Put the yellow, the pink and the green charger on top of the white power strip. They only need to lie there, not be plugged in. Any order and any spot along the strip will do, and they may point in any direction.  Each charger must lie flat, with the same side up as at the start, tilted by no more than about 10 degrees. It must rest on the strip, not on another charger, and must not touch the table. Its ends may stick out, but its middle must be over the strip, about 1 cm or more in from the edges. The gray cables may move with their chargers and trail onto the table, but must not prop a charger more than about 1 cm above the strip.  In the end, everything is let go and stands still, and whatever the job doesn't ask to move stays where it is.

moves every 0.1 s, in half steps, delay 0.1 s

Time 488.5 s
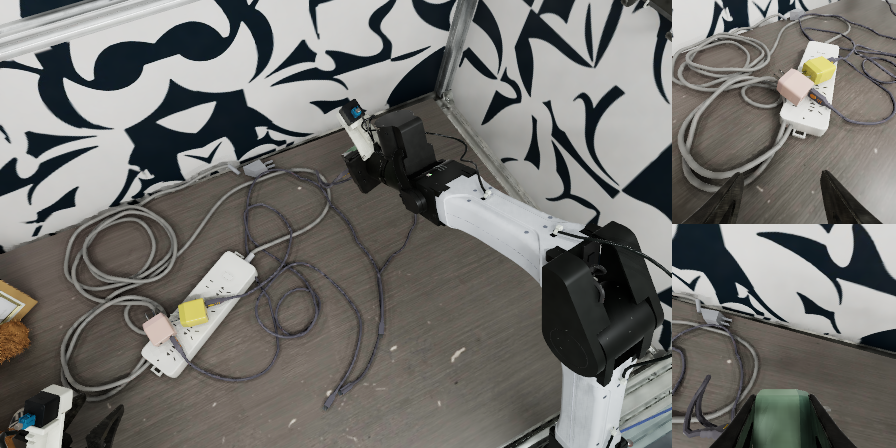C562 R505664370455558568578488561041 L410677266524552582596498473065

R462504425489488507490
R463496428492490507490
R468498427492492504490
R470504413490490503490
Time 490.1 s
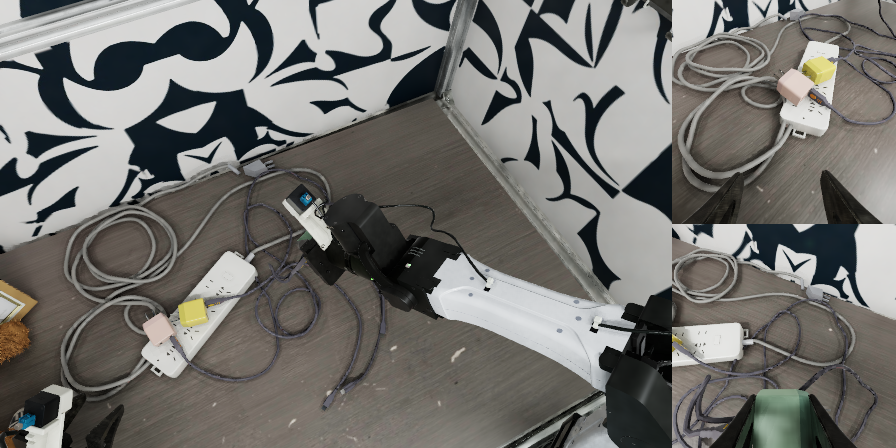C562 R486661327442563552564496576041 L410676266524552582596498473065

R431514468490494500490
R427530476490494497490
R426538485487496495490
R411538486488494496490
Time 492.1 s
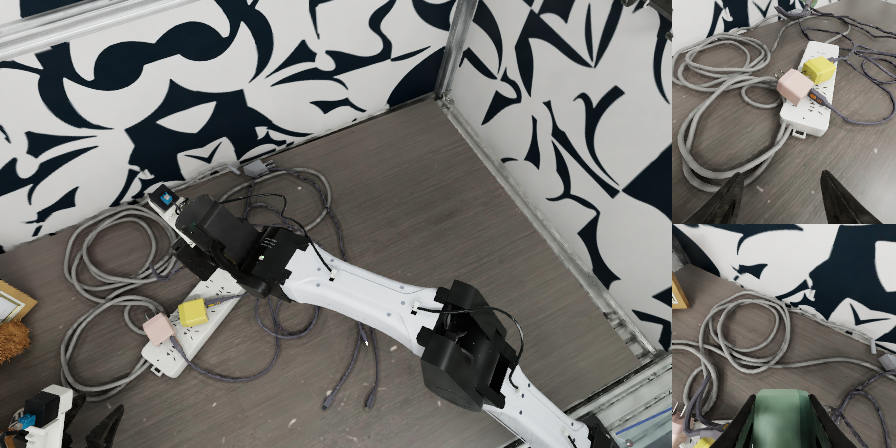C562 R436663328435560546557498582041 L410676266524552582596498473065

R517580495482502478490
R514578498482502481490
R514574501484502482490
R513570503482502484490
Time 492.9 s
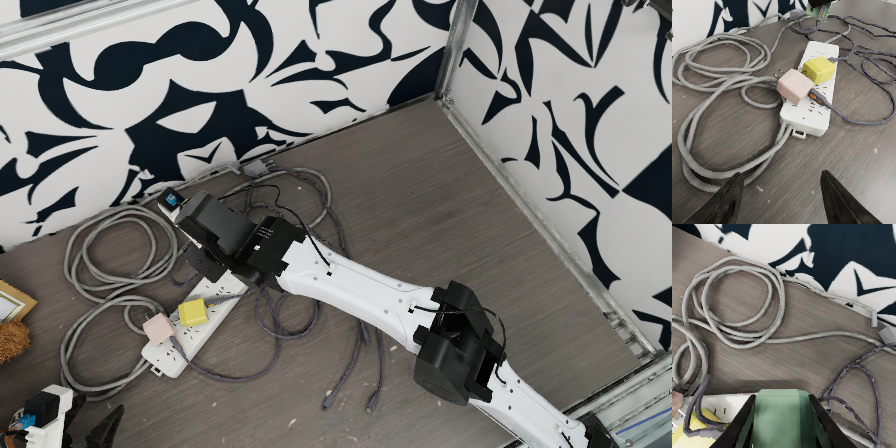C562 R441668328444571542559498581041 L410676266524552582596498473065

R504560498487502490490
R503558500491502493490
R500556500489500494490
R499556502491500495490
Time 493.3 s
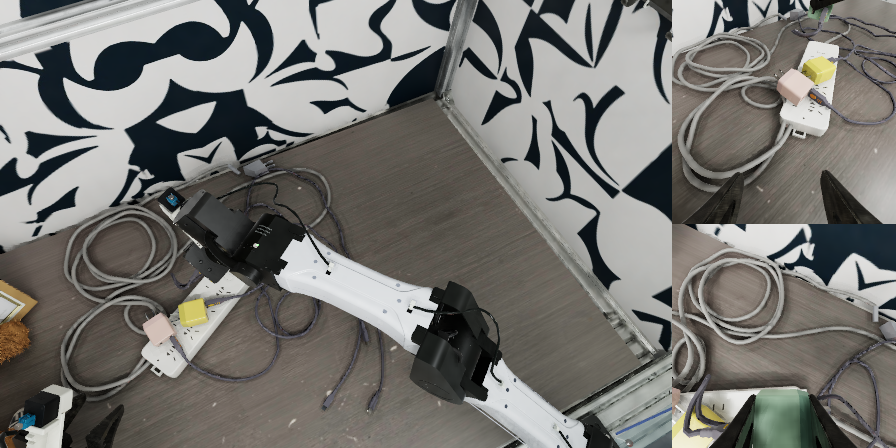C562 R442669328446573541559497581041 L410676266524552582596498473065

R499556502491500495490
R499554502491502495490
R499556502492502494490
R499556502492502494490
R499554502491500495490
R497556500491500495490
R497556500491500495490
R499554502492500494490
R499554502492502494490
R499556502492502494490
R499554502491500495490
R497554500491500495490
R497554500491500495490
R499554502492500494490
R499554502492502494490
R499554502492502494490
R499554502491500495490
R497554500491500495490
R497554500491500495490
R499554502491500495490
R499554502491500495490
R504552498491510495490
R509552495492518494490
R518548486492532497490
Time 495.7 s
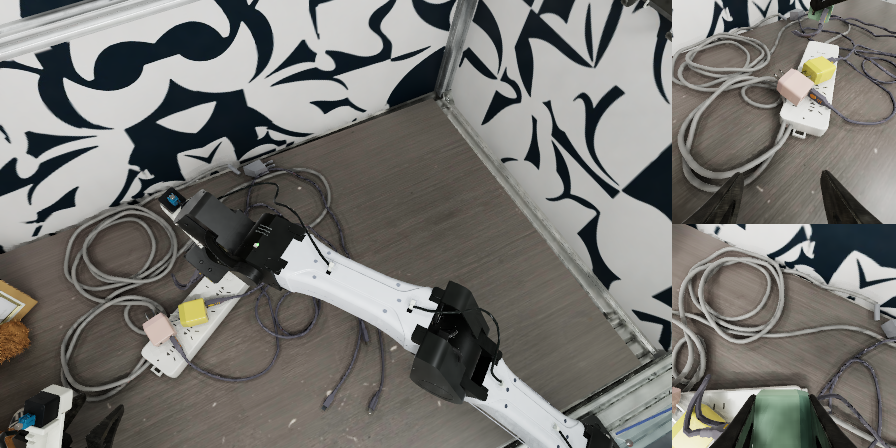C562 R443671328448575541561499580041 L410676266524552582596498473065

R524530483494544498490
R523504474499550502490
R518474474504554508490
R528470474502558507490
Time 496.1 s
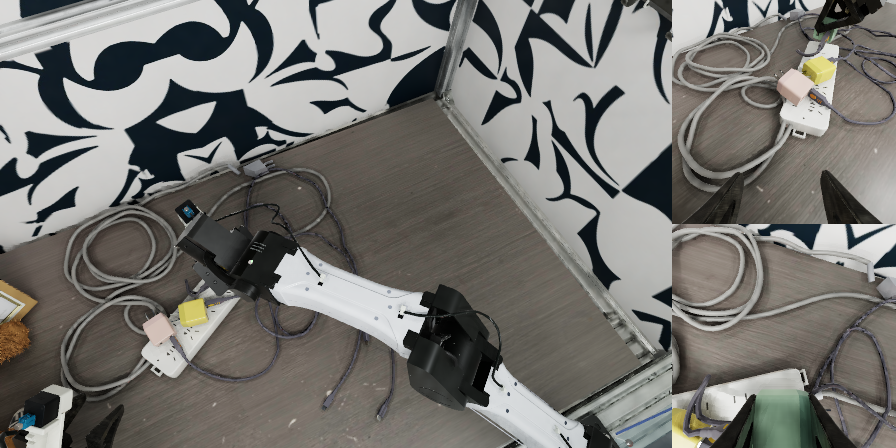C562 R446677325459578548573497568041 L410676266524552582596498473065

R537478478502560504490
R542490482502562501490
R542492482502562501490
R534496486502556501490
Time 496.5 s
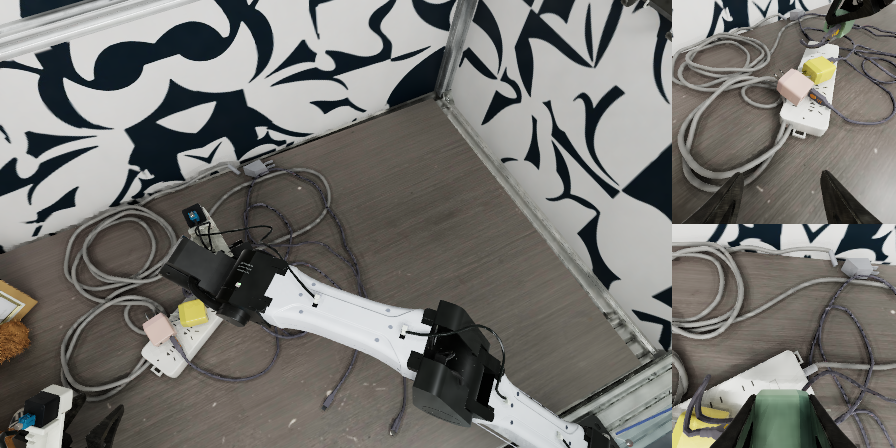C562 R450672321470576558588499547041 L410676266524552582596498473065

R530518491501550496490
R527550495497538488490
R531572496495528481490
R528580497494512478490
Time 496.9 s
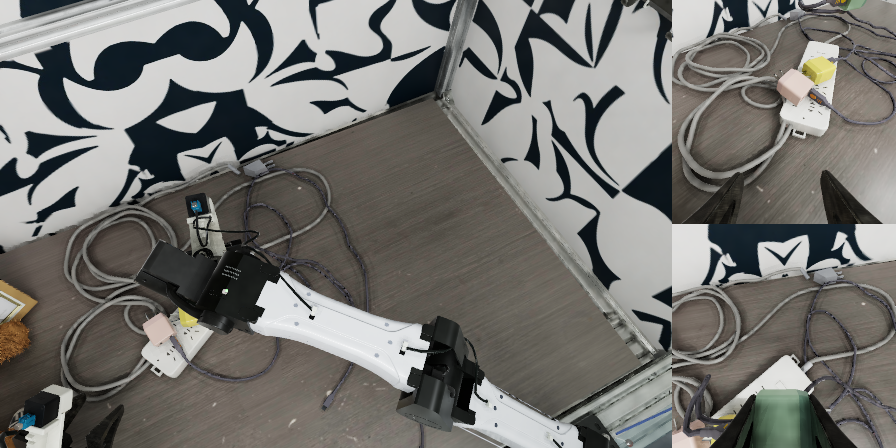C562 R450663320476572565596506528041 L410676266524552582596498473065

R520570500496498479490
R492562517498482486490
R468534531501470496490
R454500535502470507490
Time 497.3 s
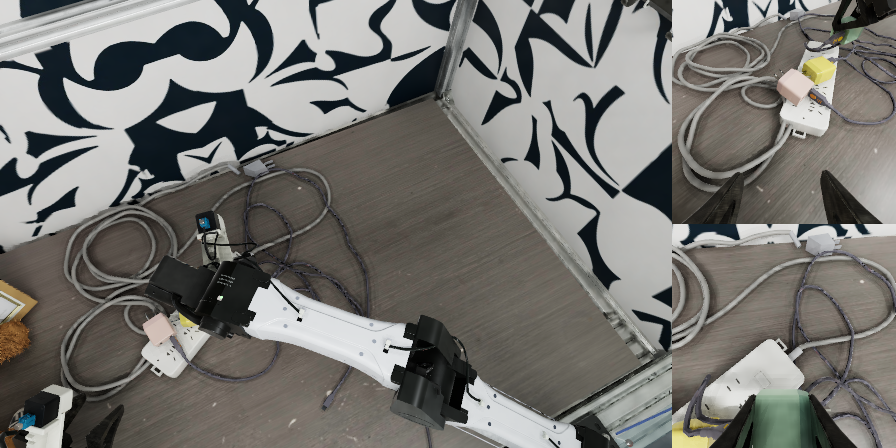C562 R453675319484577562595496530041 L410676266524552582596498473065

R460502535502466507490
R466514527500460503490
R469528517498452499490
R463514514500446503490
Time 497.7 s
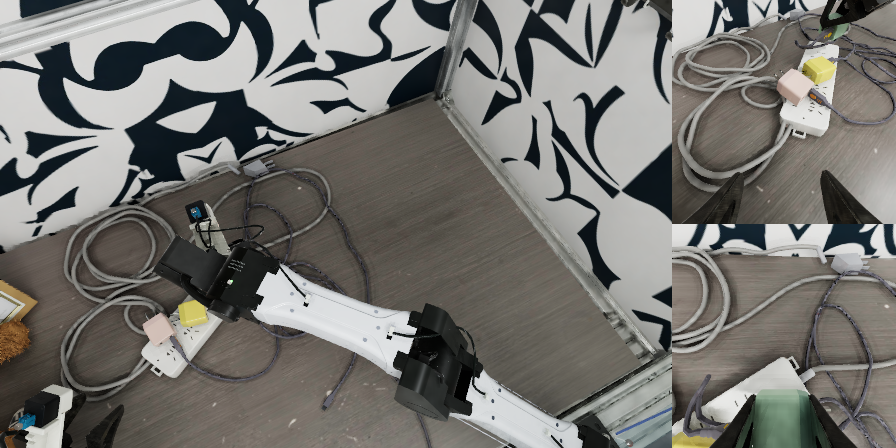C562 R449678324473578557588496547041 L410676266524552582596498473065

R465492513502460507490
R463482512503460510490
R465484508503462510490
R469490507501462508490
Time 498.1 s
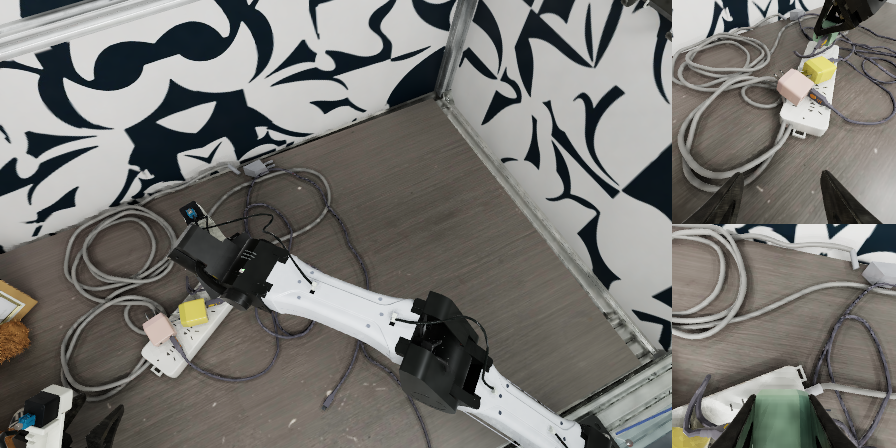C562 R446679326462578550577497563041 L410676266524552582596498473065

R473496509501462506490
R473498509501460506490
R473502509501460506490
R475502506501470506490
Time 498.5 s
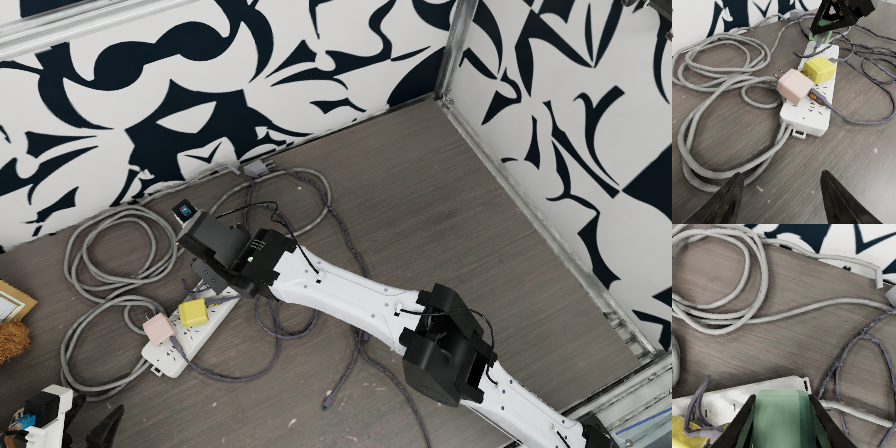C562 R444679327454577544567498574041 L410676266524552582596498473065

R479502504501480506490
R482502501499488504490
R483504499499492504490
R486506502499496504490
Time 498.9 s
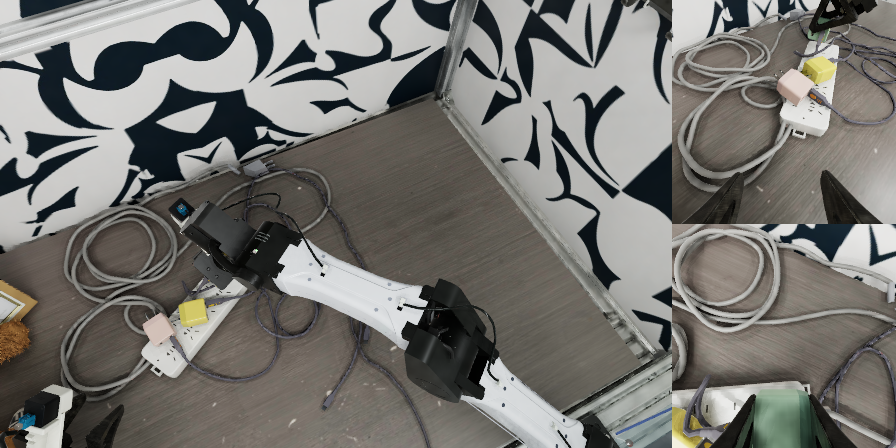C562 R443677328449576540560499580041 L410676266524552582596498473065

R489516501
R490516503
R490516503
R490516503
R490516503
R490516503
R490516503
R490516503
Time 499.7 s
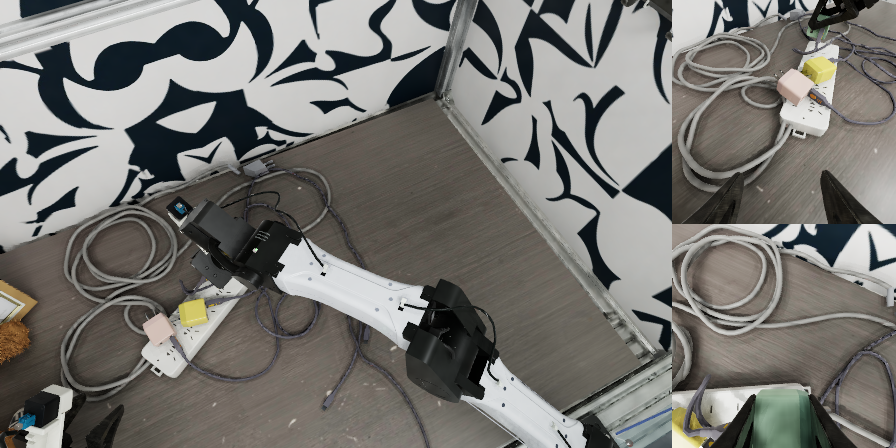C562 R442677328449576540560499580041 L410676266524552582596498473065

R493520502
R495524503
R496526502
R496526502
R496526502
R496526502
R496526502
R496526502
R498524503
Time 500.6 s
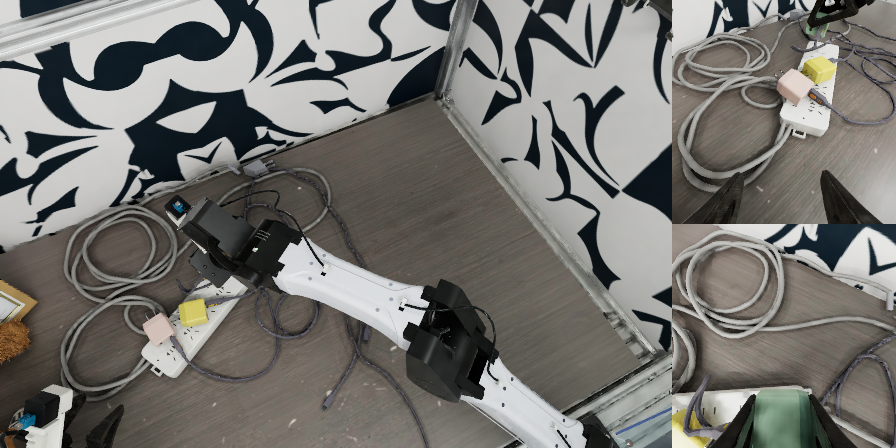C562 R442676328448576539560499580041 L410676266524552582596498473065

R498522503
R498522503
R498522503
R498528503
R498534503
R499538502
R500546500
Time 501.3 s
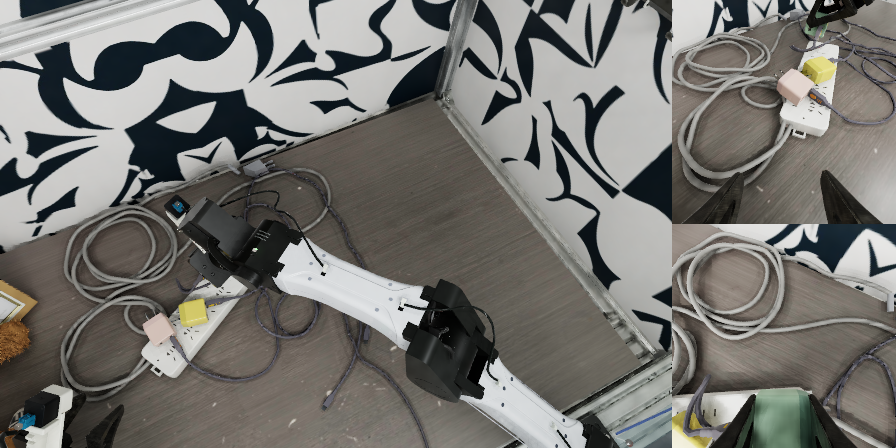C562 R441676328447574540560500580041 L410676266524552582596498473065

R503552500
R503548500
R503546500
R504550498
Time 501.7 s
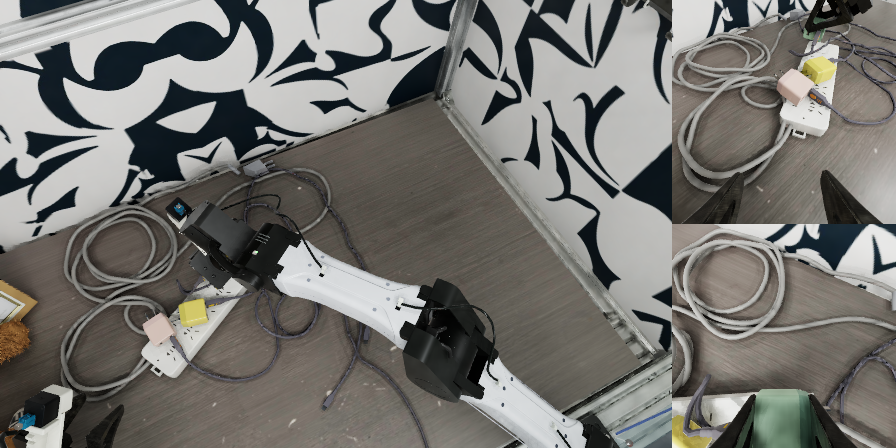C562 R441678328447575540560500580041 L410676266524552582596498473065

R504548498
R504546498
R503544500
R504544498
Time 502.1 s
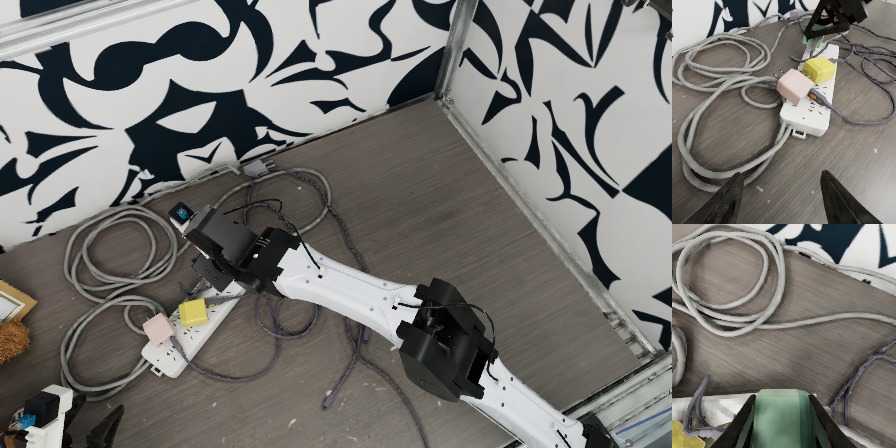C562 R441681328447575540559500580041 L410676266524552582596498473065

R504546498
R504546498
R504544498
R505548497
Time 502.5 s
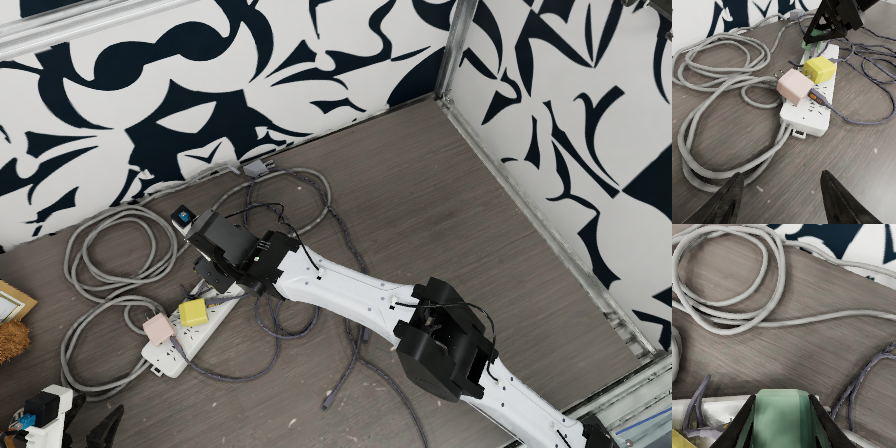C562 R441684328446575540559500580041 L410676266524552582596498473065

R505552497
R500500500500500500490
R500500500500500500490
hold
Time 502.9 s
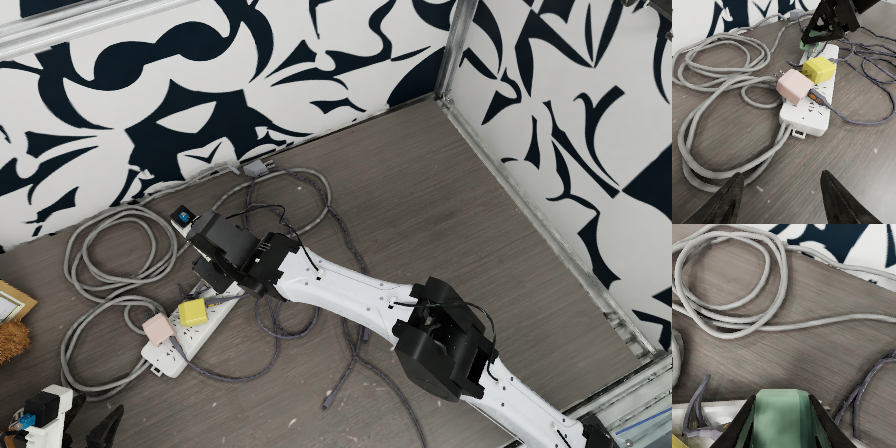C562 R440684328445573540559501581041 L410676266524552582596498473065

hold
R505502497500504497490
R509502495498506496490
R513502493498510496490
R518502494498512493490
R519502495498512493490
R518502494498508493490
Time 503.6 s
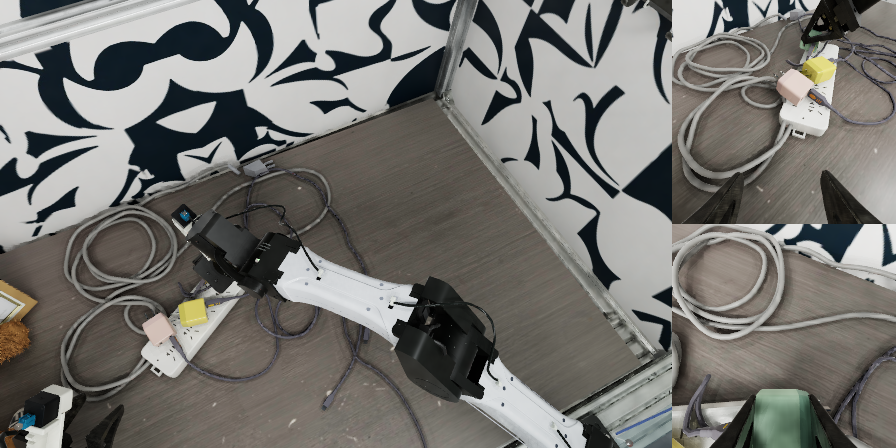C562 R440684329445573541561501579041 L410676266524552582596498473065

R516502492498506493490
R516502492498506493490
R516502492498506493490
R516502492498506493490
R516502490498504493490
R516502490498504493490
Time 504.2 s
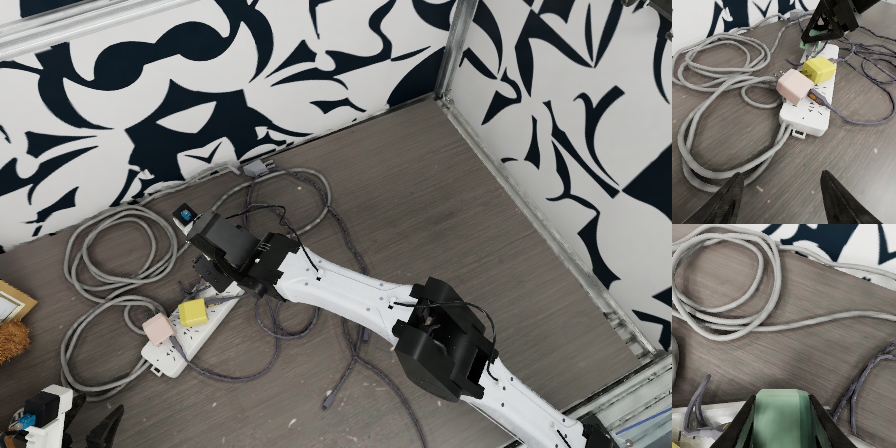C562 R441684329446573542562501578041 L410676266524552582596498473065

R513502490498504493490
R513502490499502494490
R513502490499502494490
R513502490499502494490
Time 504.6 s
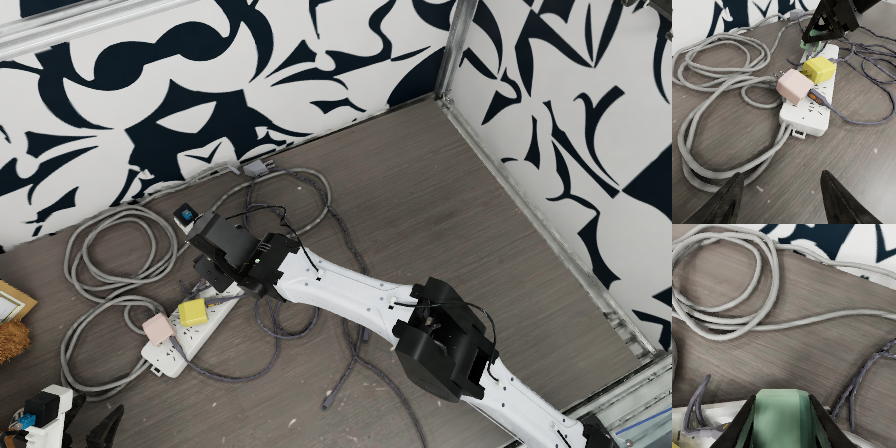C562 R441684329447573542563501578041 L410676266524552582596498473065

R510502490
R509500492
R509500492
R509500492
R509502492
R509502492
R509502492
R509502492
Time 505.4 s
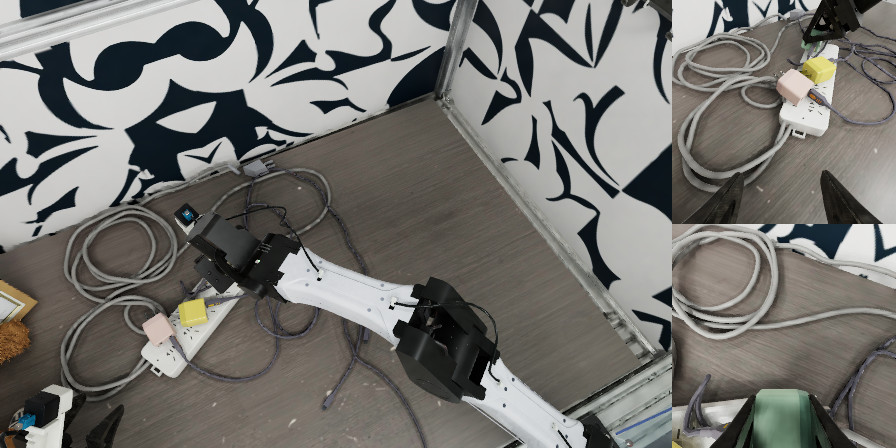C562 R441684329447574542563501577041 L410676266524552582596498473065

R509502492
R509502492
R509502492
R506502492
R505502494
R505502494
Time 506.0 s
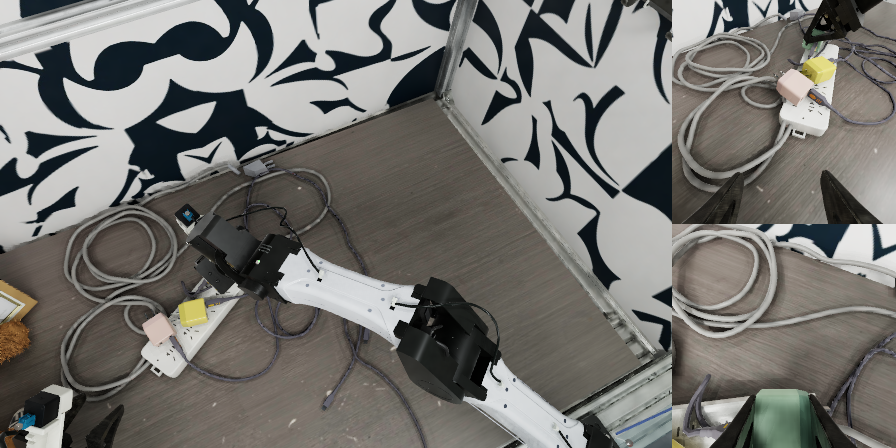C562 R442684329448574543564500577041 L410676266524552582596498473065

R504502495498500496519
R502502497498500496519
R502500497498500496518
R497498498
R499486494
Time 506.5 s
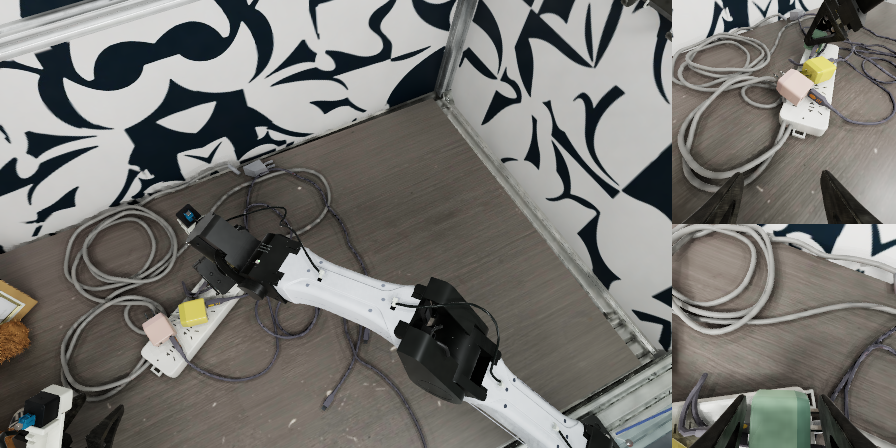C562 R443684329450575543564499577059 L410676266524552582596498473065

R501470493
R507446488
R511420483
R515406481
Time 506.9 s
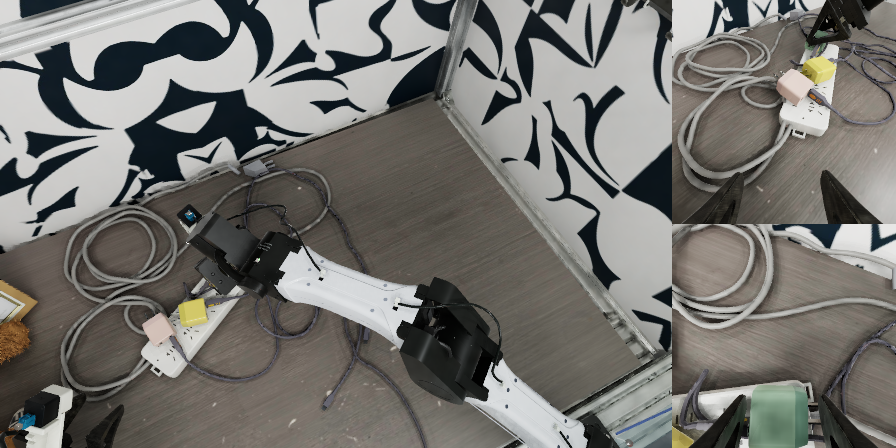C562 R445681327452577542564499577059 L410676266524552582596498473065

R515404481502498507500
R516426482502496507500
R519456482501494506500
R522484482499490504500
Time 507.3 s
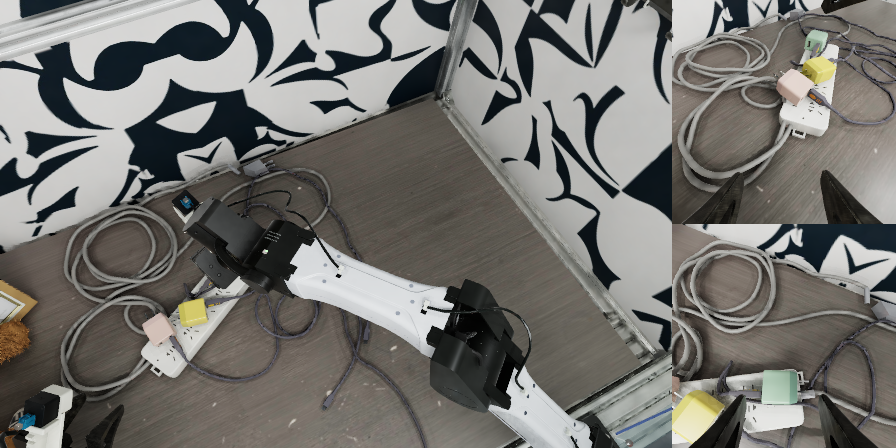C562 R449668325450575543564499577059 L410676266524552582596498473065

R517490485501486508500
R514484488505482514500
R510470490506480518500
R515462494507478523500
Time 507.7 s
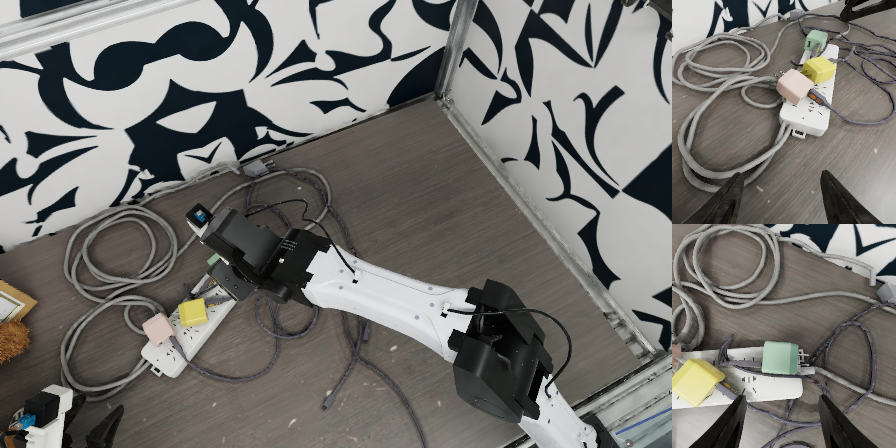C562 R454671320450577538560499580059 L410676266524552582596498473065

R518460496509476525500
R525468494510474526500
R525470491509470527500
R527474485511468529500
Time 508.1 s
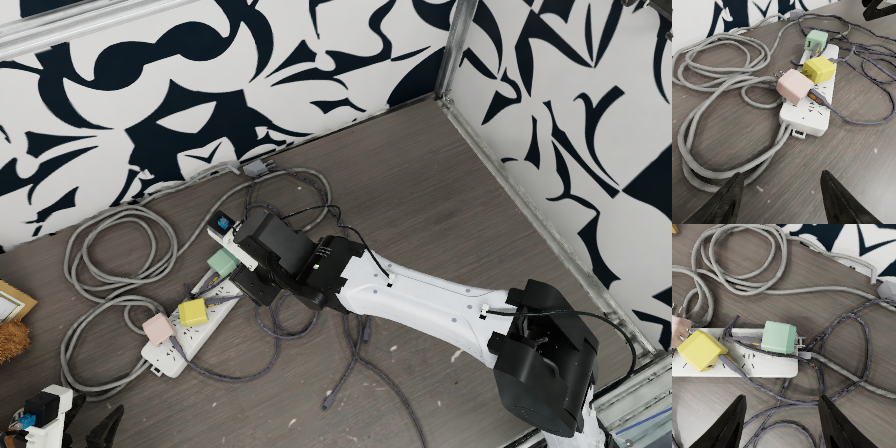C562 R463670317442574534551501586059 L410676266524552582596498473065

R528472484511464529500
R532474479511462531500
R534474476512460533500
R537482473512458533500
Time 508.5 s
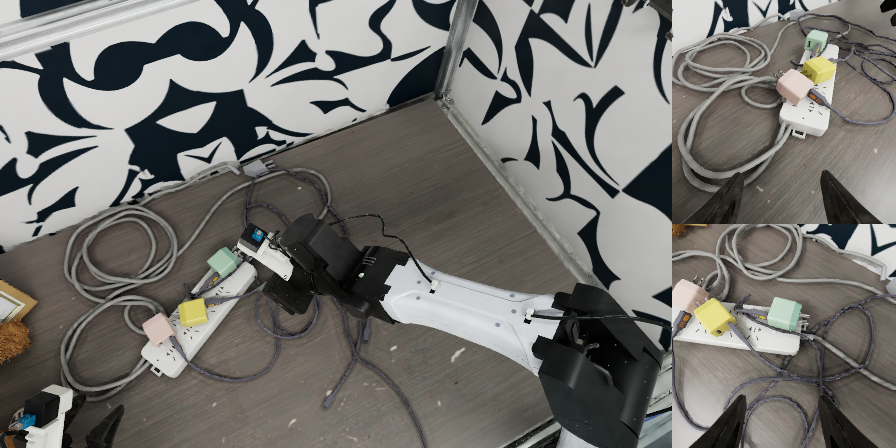C562 R472671313434570527540503591059 L410676266524552582596498473065

R531484473511460531500
R519480476512462530500
R512480479512466527500
R506480482511470524500
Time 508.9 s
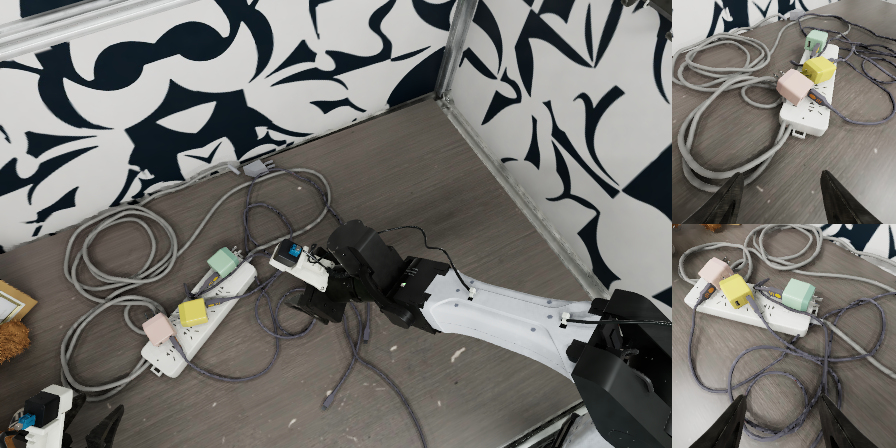C562 R481674309424563517525504597059 L410676266524552582596498473065

R507482485510474523500
R504484488508478519500
R503484490506480518500
R502484491506482518500
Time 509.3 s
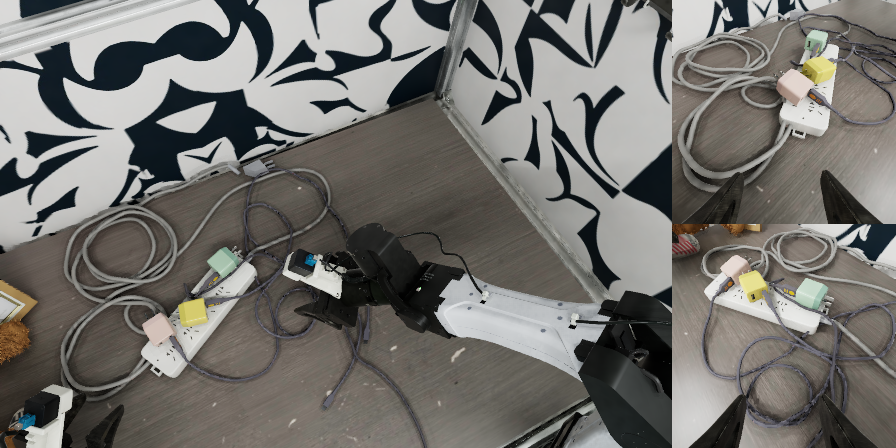C562 R483674307420559512517504598059 L410676266524552582596498473065

R505486491505484517500
R506488492506484515500
R505486494505486514500
R500484497506488512500
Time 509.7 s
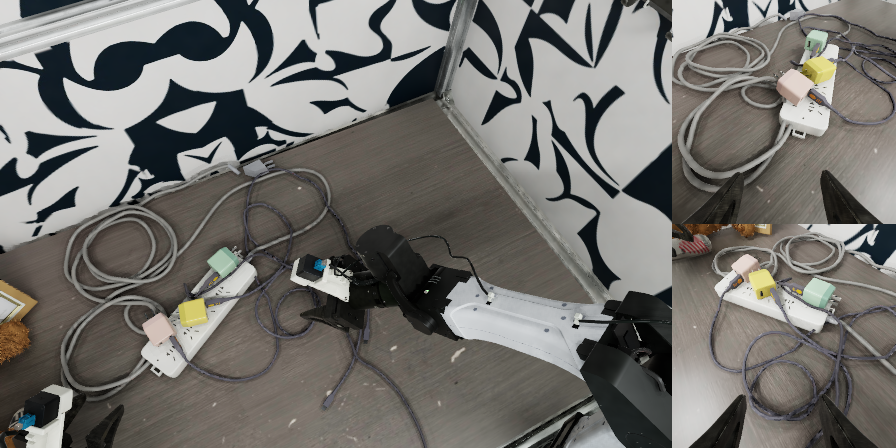C562 R486675305418556508512503599059 L410676266524552582596498473065

R497484498504490511500
R494484498504492511500
R496486499503492510500
R494486501503494510500
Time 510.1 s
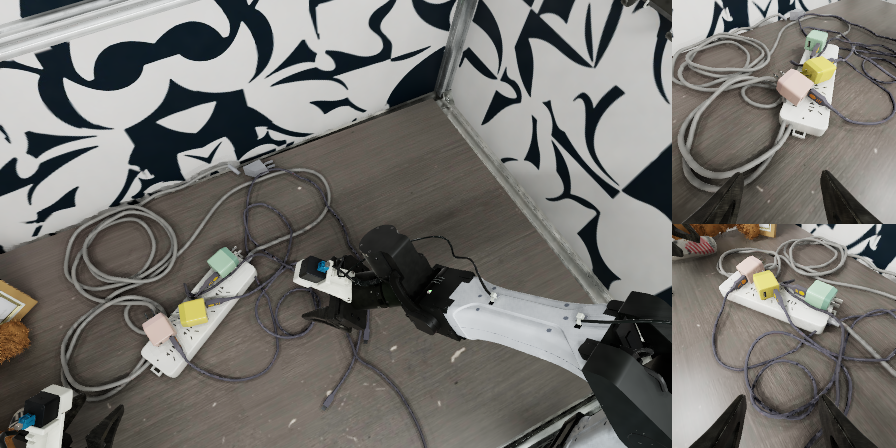C562 R486675305417555507510503599059 L410676266524552582596498473065

R494486501503494510500
R494486501503494510500
R494488501503494510500
R497488500501494508500
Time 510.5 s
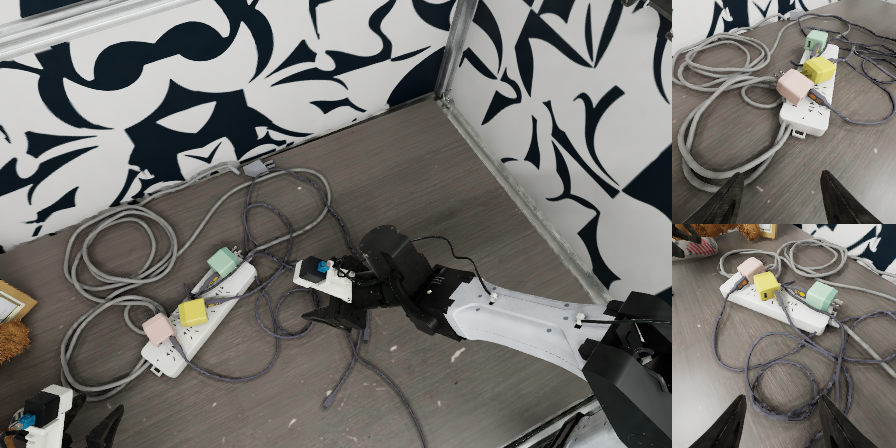C562 R486674305417555507510502599059 L410676266524552582596498473065

R497488500501494508500
R497488500501494508500
R497488500502494507500
R496488502502494507500
R496488502502496507500
R496490502501496508500
R496488502501496508500
R496490502501496508500
R496490502502496507500
R497490500502496507500
R497490500502496507500
R497490500502496507500
R496490502501496508500
R496490502501496508500
R496490502501496506500
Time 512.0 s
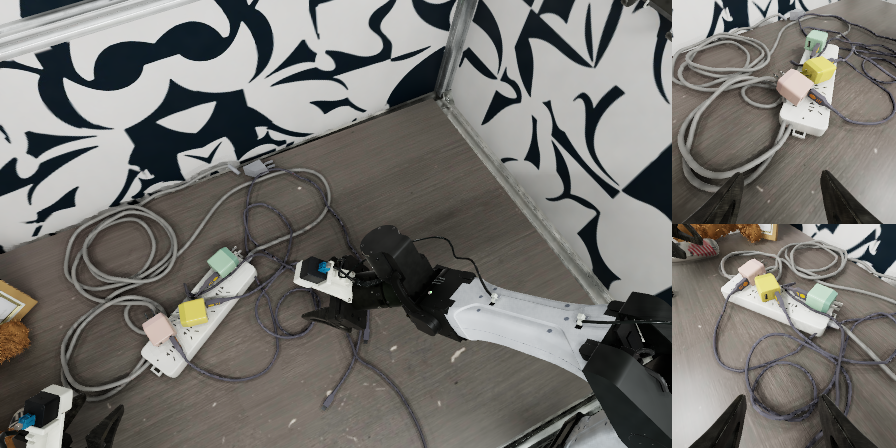C562 R485674305416554507510502600059 L410676266524552582596498473065

R497492500501496506500
R497492500499496504500
R497492500499496504500 L514492511497492500491
R497492500499496504500 L527484524493484502491
R497492500499496504500 L542474541486474505494
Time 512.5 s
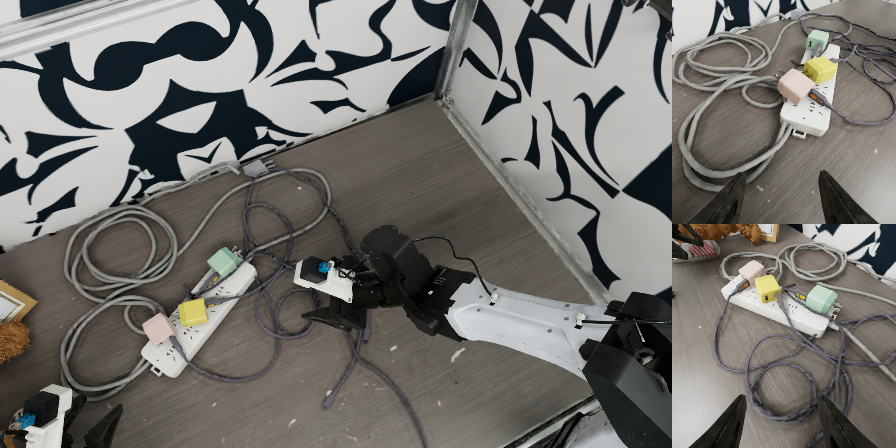C562 R485674305416554507509502600059 L412676267522554581597497475057

R497492500499496504500 L549468551481464508500
R496494502 L525480540484464508500
R496494502 L515484542482456506500
R496496502 L510482549479448507500
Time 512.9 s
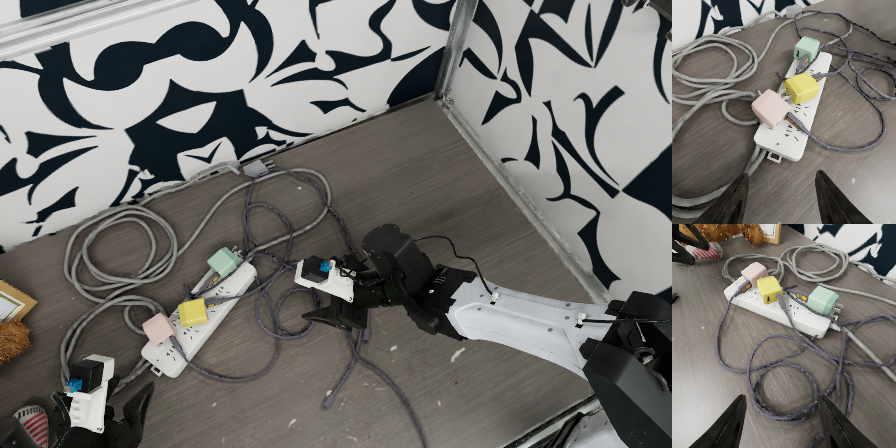C562 R486674305415553506508503600059 L422673273515560579598499482056

R496496505 L508480542484456508500
R496496505 L516482548484454508500
R496496505 L510494546481448508500
R496496505 L505498539482456506500
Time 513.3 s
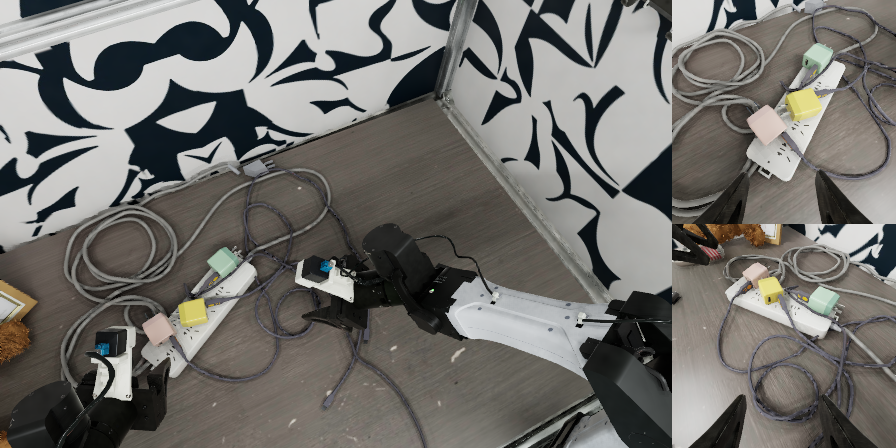C562 R486674304415553505508503600059 L428669282498567574600503500056

R495496503 L512504543481458508500
R496496505 L506510535481456508500
R496496505 L508510539481456508500
R496496505 L504510524487468507500
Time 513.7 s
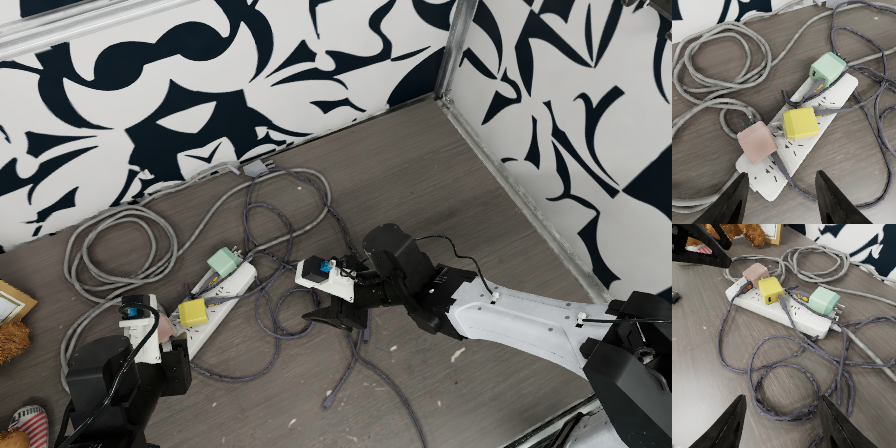C562 R486673304415553505508503600059 L433669289488572568599505512056

R495496503 L495510516489470507500
R495496503 L492510514489472507500
R496496505 L497508520489474507500
R495498503 L504506521492478507500
